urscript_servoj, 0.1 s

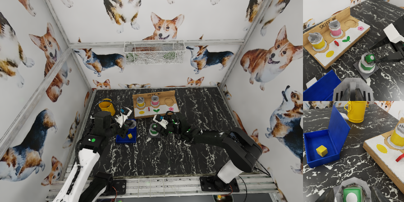R joints 44 94 45 22 -19 -18, 311 31 124, 43 80 -42, 90 -42 13, 46. L joints -14 51 48 -32 26 16, 265 169 240, 63 -58 -52, -68 -73 0, 8. Camera -119 58 878, 64 -1 -77, -3 -100 -1
servoj([0.7604, 1.6406, 0.7893, 0.3924, -0.3331, -0.3167]) # right
rq_move(125) # right
servoj([-0.2436, 0.8835, 0.8458, -0.5582, 0.4592, 0.2816]) # left
rq_move(233) # left

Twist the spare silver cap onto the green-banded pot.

servoj([0.8013, 1.6603, 0.7492, 0.4814, -0.2377, -0.3598]) # right
rq_move(255) # left
